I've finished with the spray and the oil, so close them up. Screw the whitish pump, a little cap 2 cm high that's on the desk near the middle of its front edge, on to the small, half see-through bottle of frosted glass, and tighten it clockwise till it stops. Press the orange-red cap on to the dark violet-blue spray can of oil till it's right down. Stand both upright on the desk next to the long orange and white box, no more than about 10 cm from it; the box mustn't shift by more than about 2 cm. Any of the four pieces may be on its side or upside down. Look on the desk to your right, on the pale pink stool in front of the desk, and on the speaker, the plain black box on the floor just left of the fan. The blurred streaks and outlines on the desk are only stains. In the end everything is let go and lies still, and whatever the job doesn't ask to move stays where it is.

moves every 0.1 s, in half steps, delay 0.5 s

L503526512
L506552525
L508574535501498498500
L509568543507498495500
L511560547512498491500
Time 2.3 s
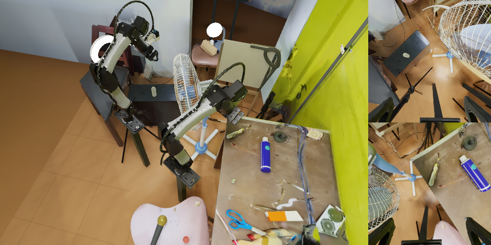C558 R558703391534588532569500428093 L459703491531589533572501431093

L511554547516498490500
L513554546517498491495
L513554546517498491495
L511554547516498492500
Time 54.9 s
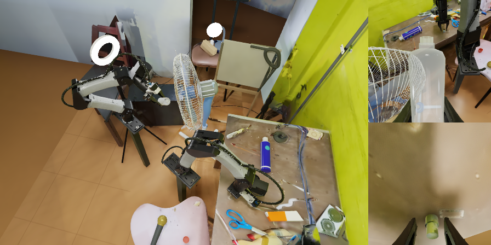C558 R567776319498600501426499433037 L478717417573546450437519425037

hold
R502498501500500500493
R500498503500500500493
R502498501
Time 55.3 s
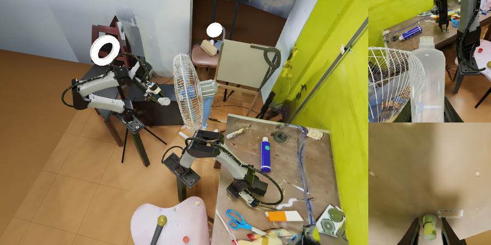C558 R566777319497600501426499433029 L478717417573546450437519425037

R500498500
hold
hold
R500500500500500500491
R500498500500500500491
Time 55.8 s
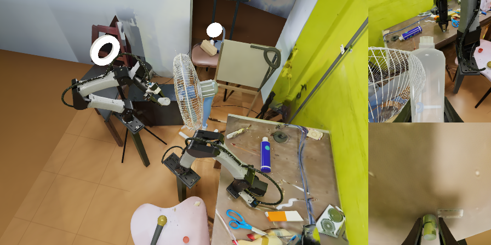C558 R566777319497600501425499433023 L478717417573546450437519425037

hold
hold
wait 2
R503500500501500498483
R503500500500500497483
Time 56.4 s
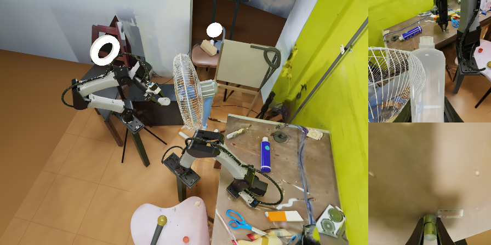C558 R566777319497600501425499433017 L478717417573546450437519425037

R503500500500500500484
hold
hold
hold
hold
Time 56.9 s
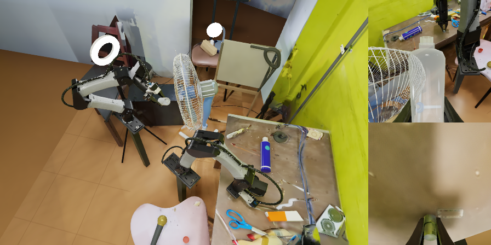C558 R566777320497600501425499433016 L478717417573546450437519425037

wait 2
R503470505502492497490
R506440512504486495490
R505420527506472489490
R502406540507458485490
R494414553510448485490
R492428562512442484490
R488442564512440484490
R485448564511438483490
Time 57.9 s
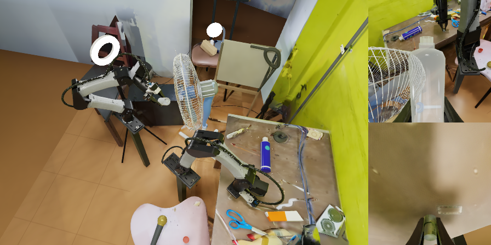C558 R567772320498600502427500431016 L478717417573546450437519425037

R485452564509438482490
R481458566509438482490
R475468567511438483490
R472472567511438483490
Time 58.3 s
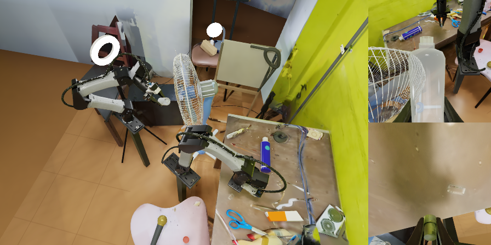C558 R567761327505600507445509417016 L478717417573546450437519425037

R471472566510438480490
R474472566510438480490
R471472566510438477490
R471474566510438477490
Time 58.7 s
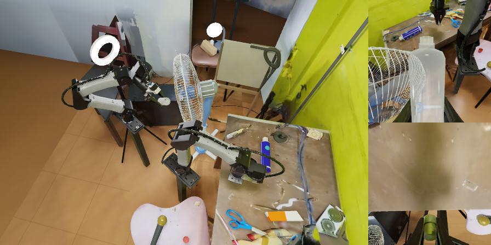C558 R566754335511599513471515406016 L478717417573546450437519425037

R468474566510438477490
R468472566509438476490
R466474565509440476490
R462474564509440476490
